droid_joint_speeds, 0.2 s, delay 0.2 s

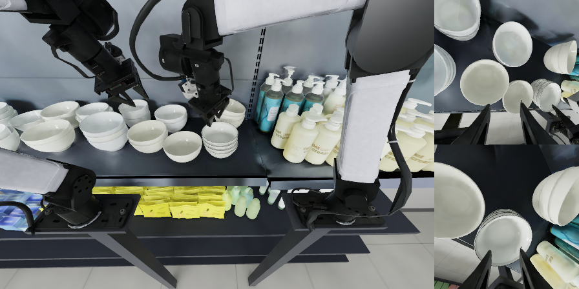R joints 62 111 99 -75 19 15, 224 2 141, 31 -10 -95, 69 -67 29, 37. L joints -15 64 62 -61 9 -34, 243 216 193, 39 -27 -88, 21 -91 37, 39. Camera -174 2 389, 75 -3 -66, -2 -100 2

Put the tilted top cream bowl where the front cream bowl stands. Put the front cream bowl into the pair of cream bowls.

[-0.50, 0.02, 0.21, -0.06, -0.41, -0.69, 0.59, -0.46, 0.16, -0.08, -0.14, -0.09, -0.63, 0.59]
